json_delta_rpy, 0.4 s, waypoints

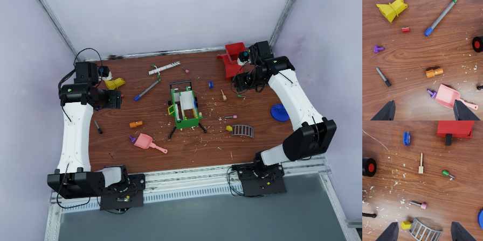R 315 -249 221, 41 9 -91, 18 -98 -2, 55. L 268 291 259, 47 -7 -88, -14 -99 0, 63. Camera -199 45 936, 46 -2 -89, -9 -100 -2

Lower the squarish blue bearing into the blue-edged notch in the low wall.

{"right": {"position": {"x": 41.7, "y": 16.3, "z": -30.0}, "rotation": {"roll": -0.7, "pitch": 0.9, "yaw": -3.7}, "grip": 0.61}, "left": {"position": {"x": 0.5, "y": 0.6, "z": 0.6}, "rotation": {"roll": 0.2, "pitch": -0.6, "yaw": 0.3}, "grip": 0.70}}
